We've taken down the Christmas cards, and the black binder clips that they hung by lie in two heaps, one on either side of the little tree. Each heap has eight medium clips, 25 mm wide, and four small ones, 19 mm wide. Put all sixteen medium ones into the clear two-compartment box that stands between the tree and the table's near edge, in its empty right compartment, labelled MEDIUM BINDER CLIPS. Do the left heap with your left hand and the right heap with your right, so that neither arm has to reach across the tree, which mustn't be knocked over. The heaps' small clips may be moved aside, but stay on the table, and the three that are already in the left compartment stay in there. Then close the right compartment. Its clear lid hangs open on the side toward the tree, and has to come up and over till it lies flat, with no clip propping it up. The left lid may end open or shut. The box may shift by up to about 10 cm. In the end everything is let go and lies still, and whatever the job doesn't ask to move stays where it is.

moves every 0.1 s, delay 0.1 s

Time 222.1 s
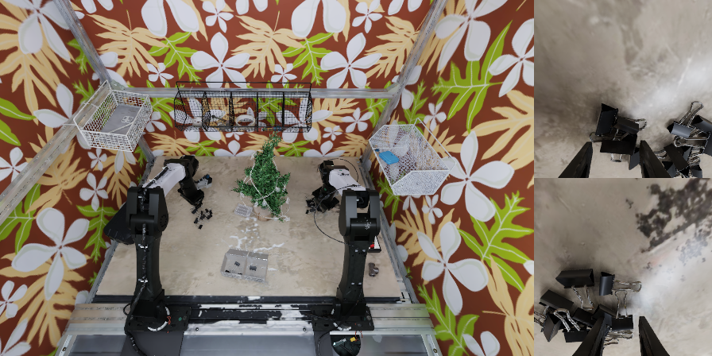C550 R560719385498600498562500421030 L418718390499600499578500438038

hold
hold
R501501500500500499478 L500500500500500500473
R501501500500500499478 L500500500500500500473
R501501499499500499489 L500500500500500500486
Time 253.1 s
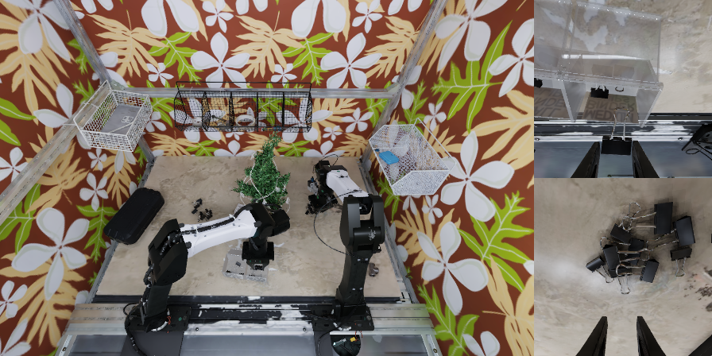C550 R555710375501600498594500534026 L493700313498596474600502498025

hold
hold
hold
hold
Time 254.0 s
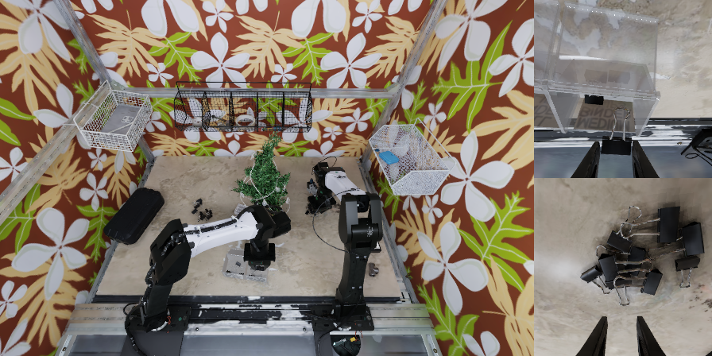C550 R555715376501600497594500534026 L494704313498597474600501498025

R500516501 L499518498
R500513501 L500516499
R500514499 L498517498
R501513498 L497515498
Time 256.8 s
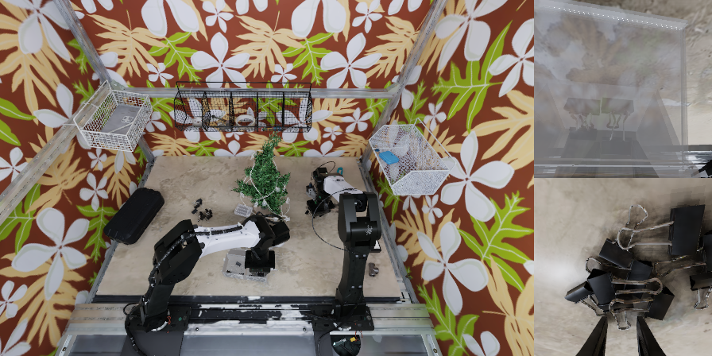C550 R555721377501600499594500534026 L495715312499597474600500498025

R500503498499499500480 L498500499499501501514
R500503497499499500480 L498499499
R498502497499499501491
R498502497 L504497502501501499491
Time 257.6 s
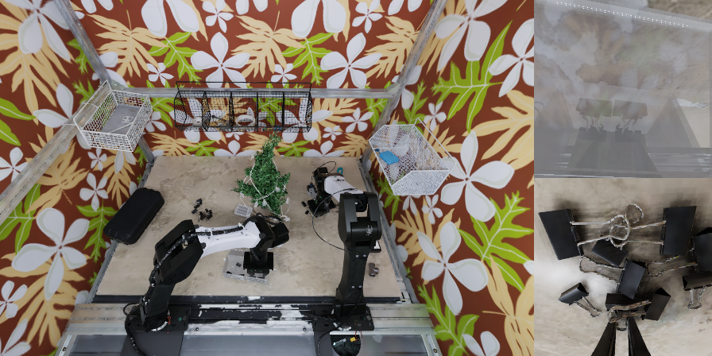C550 R556721377502600500594498533010 L493716311496596473600503498028

R497502497 L504498502
R497493494 L497490503
R498483493 L490482504
R497468485498495501500 L486463504501499499500
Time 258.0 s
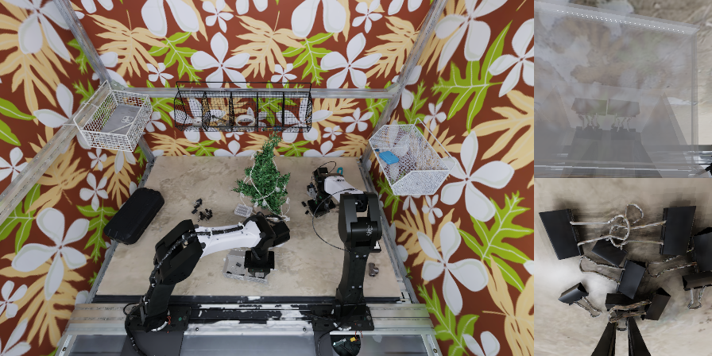C550 R556721377502600500594498533010 L493715311496596473600503496028

R497453477498492501500 L486445504
R496450469500489501500 L478445505503495497500
R495456464501488501500 L468456502504493497500
R494469458500487501500 L457473499503491500500
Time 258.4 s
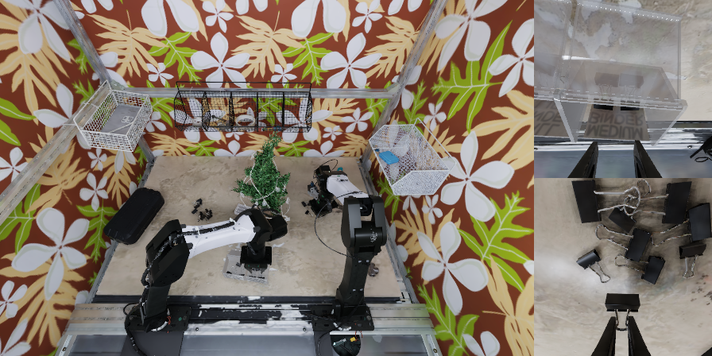C550 R556713372502600499592498538010 L490704312499597474600501497028

R492477459499486501500 L454485498503490502500
R490481460500486501500 L457491503504489501509
R490481462501486501500 L458494506505488500509
R489482462502486501500 L461495513506488499509
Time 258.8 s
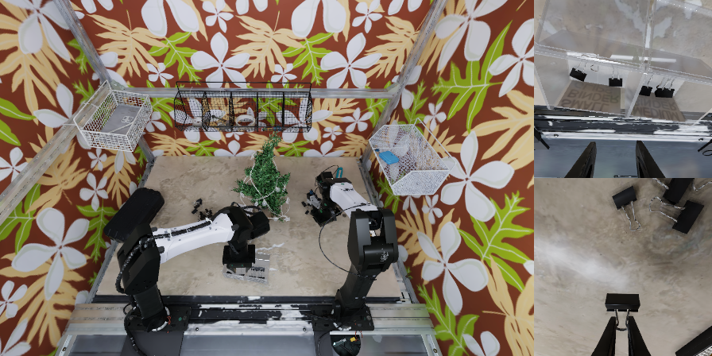C550 R555709358502600497588499548010 L476699310498597475600503505034

R489483464502486501500 L464496518506488499500
R487485464502486501500 L468498523507489498500
R486485464502486501500 L468500525507490499500
R483486464501487501500 L470500528507492499500
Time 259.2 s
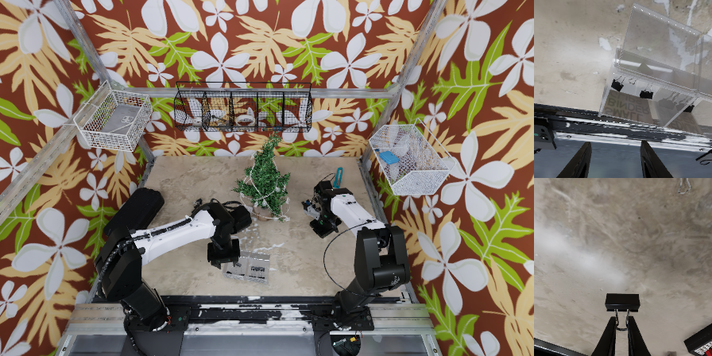C550 R553706346502600498581499559010 L465699315500597477598504518040

R482486464501487501500 L472500530507492499500
R480487465500488501500 L473500532507493499500
R480488464500488501500 L473501532507493499500
R478488466500489501500 L474500533507493499500
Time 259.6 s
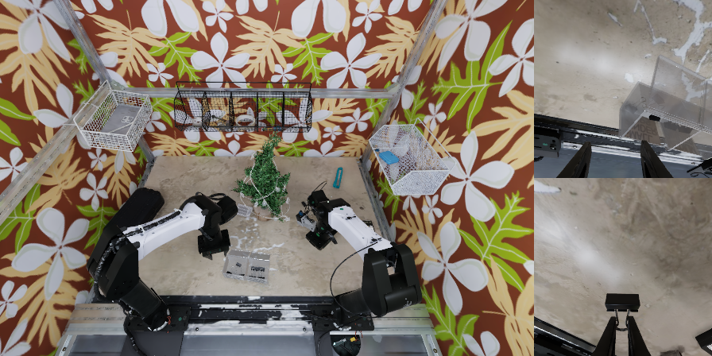C550 R547705335502600500572499570010 L456700324502598481596503528040

R476488466500489501500 L475501534507493500500
R474488468500490501500 L476501536507493500500
R473488469499491501500 L477502538507493501500
R472489472499492501500 L478502540507493501500
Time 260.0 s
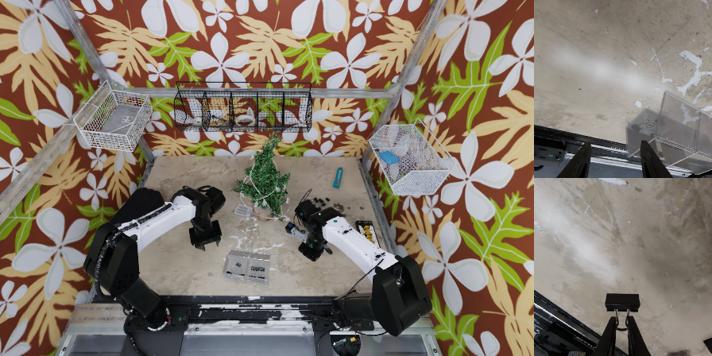C550 R539703326502600501560498580010 L448700333504599484593503536040

R471490475499493501500 L478502540506493501500
R469490478500493501500 L477502540506493501500
R467489481500494501500 L477502539507493501500
R464489487500493501500 L476502538507493502500
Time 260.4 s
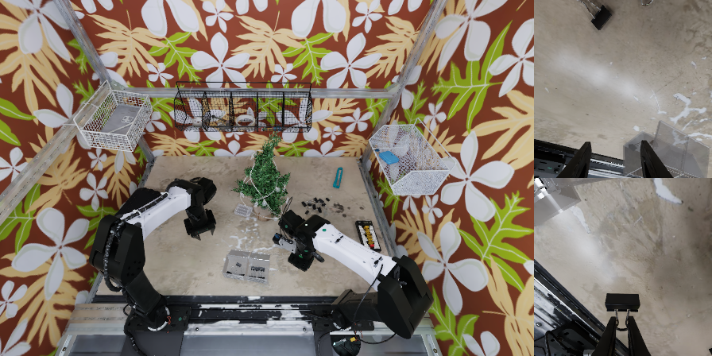C550 R529703318502600500550499587010 L442701344504599487590502544040

R461488494500494501500 L477502539507493502500
R460488497501493502500 L477502541506492502500
R459488498501493502500 L476503540506492502500
R459489500501492503500 L476503539506492503500
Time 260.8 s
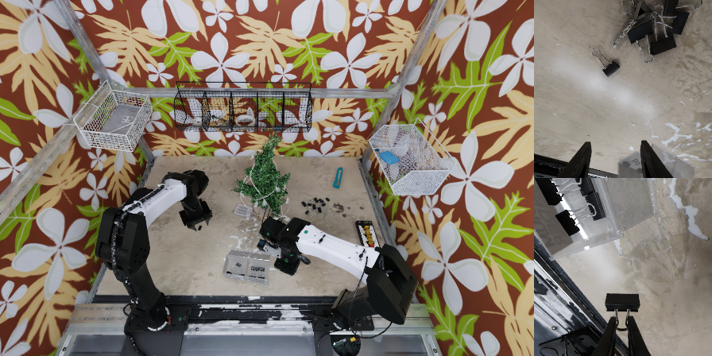C550 R518702315504600499541499591010 L435703355503600491586502552040

R458489503501491503500 L476503538506492503500
R458491504501491503500 L477503539506491503500
R457492504501490503500 L476504539506491503500
R470492502501493503500 L482502528505493502500
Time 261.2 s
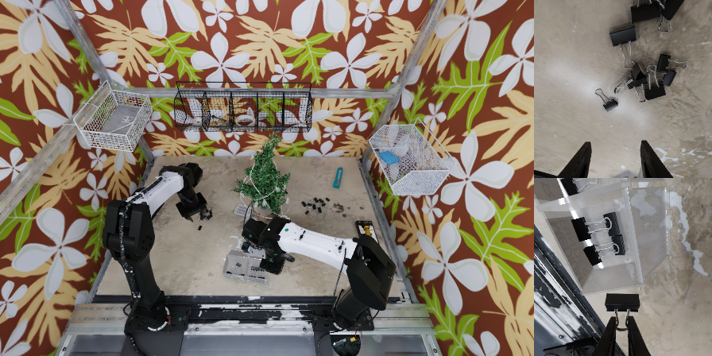C550 R506702315504600499532500595010 L429704366502600494581502559040

R473495502501493503500 L483503525504494502500
R475496501501492503500 L485503524504495502500
R472497502501492503500 L484504525504494502500
R477496501501493503500 L486504517503495502500
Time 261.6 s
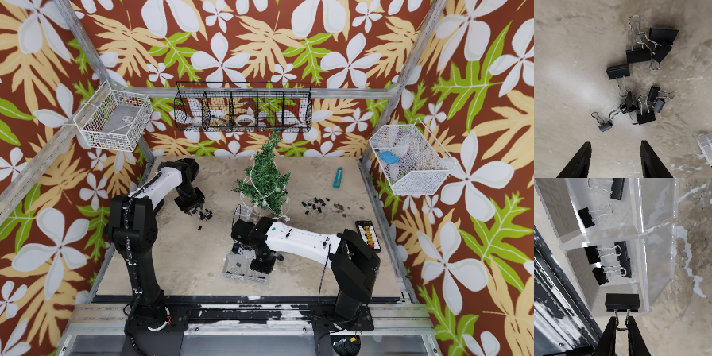C550 R498704316504600499526500596010 L425706373502600496578501562040

R483493501502495503500 L487504514503496502500
R486491501502496504500 L489504514503497502500
R487491501502496504500 L489504516503497502500
R487492502501496503500 L489505515503497502500
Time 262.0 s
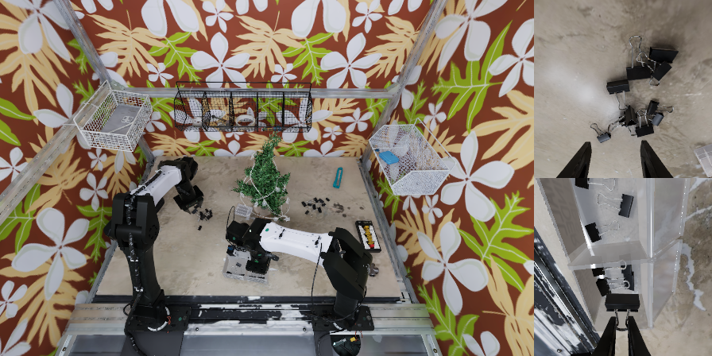C550 R495705316504600499523500597010 L423707376501600496577502564040

R487492502501496503500 L488505514503498502500
R487492501501497503500 L489504513503498501500
R488491500501497503500 L489504514503498501500
R489491500501497503500 L490503513503498501500
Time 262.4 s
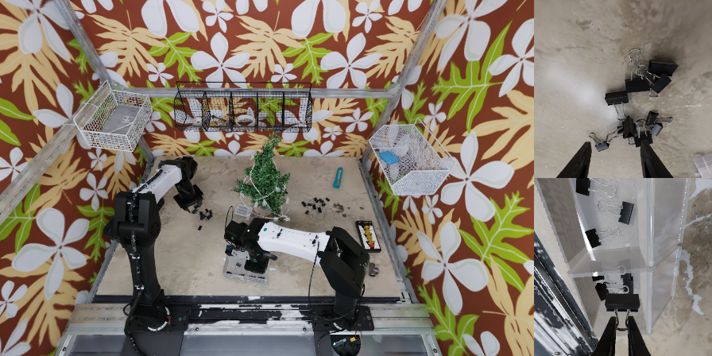C550 R494706316504600499522500598010 L422709378501600496576502565040

R490491500501497503500 L491502511503499501500
R491491500501497503500 L493500508503499501500
R491490500501497503500 L493499507503499501500
R491490500501498503500 L493499507503499501500
